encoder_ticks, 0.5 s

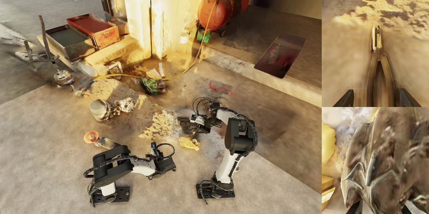R joints -8 111 74 -50 -26 -76, 366 -258 42, 11 43 -90, 94 -35 -5, 40. L joints -71 101 40 -16 -50 -72, 214 53 15, 77 11 -62, 13 -99 -1, 56. Camera -120 35 873, 64 -4 -77, -3 -100 2
1956,3313,2895,1475,1751,1180,40,1240,3197,2505,1867,1475,1228,56

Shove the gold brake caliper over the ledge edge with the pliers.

1974,3314,2896,1514,1740,1196,40,1240,3197,2504,1868,1475,1228,55
